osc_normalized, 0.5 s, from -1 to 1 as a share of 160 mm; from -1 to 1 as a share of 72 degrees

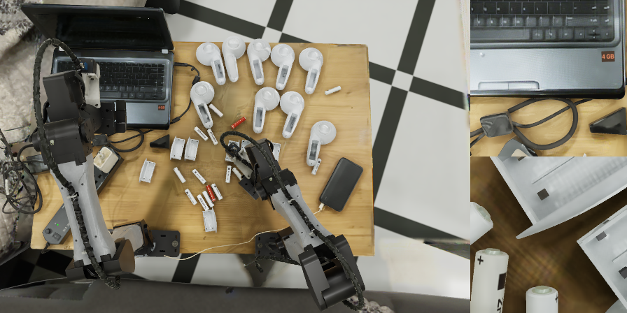R 188 -85 14, 23 26 -94, 74 -67 0, 22. L 277 248 306, 48 2 -88, -1 -100 -2, 93. Camera -17 -50 1263, 20 1 -98, 2 -100 0

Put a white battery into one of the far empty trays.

[0.005, 0.003, 0.000, 0.005, -0.008, 0.001, 0.73, 0.000, 0.000, 0.000, 0.000, 0.000, 0.000, -1.00]
